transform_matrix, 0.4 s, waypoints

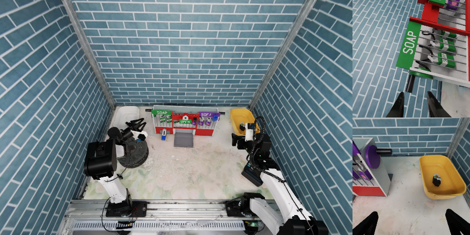R 329 -315 201, 91 0 -42, 0 -100 0, 93. L 421 249 201, 69 -72 8, -13 -22 -97, 32. Camera -126 60 893, 64 -1 -77, 0 -100 1
right matrix: 0.422 -0.001 0.907 0.329 -0.001 -1.000 0.000 -0.315 0.907 -0.001 -0.422 0.201; gripper: 0.093
left matrix: -0.714 -0.127 0.689 0.421 -0.656 -0.224 -0.721 0.249 0.246 -0.966 0.077 0.201; gripper: 0.032

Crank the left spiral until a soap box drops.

right matrix: 0.422 0.000 0.906 0.328 -0.001 -1.000 0.000 -0.315 0.906 -0.001 -0.422 0.200
left matrix: -0.853 0.037 0.521 0.491 -0.521 0.003 -0.853 0.267 -0.033 -0.999 0.017 0.204
